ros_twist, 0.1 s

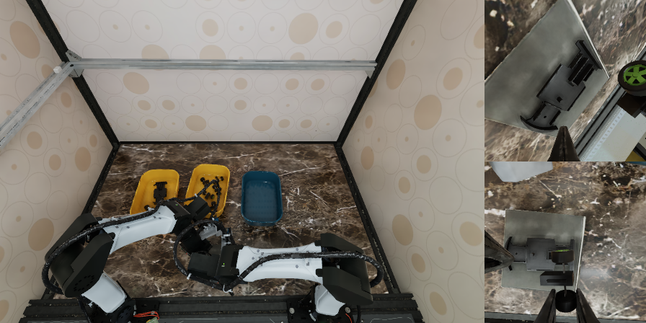R 119 -14 76, 39 4 -92, 7 -100 -1, 20. L 147 61 45, -31 -38 -87, -60 -63 49, 0. Camera -116 -44 866, 65 -2 -76, -2 -100 2

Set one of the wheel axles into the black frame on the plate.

right_twist: {linear: {x: 0.008, y: -0.001, z: -0.075}, angular: {x: -0.02, y: 0.00, z: -0.02}}
right_gripper: {position: 0.016}
left_twist: {linear: {x: 0.000, y: 0.000, z: 0.000}, angular: {x: 0.00, y: 0.00, z: 0.00}}
left_gripper: {position: 0.000}
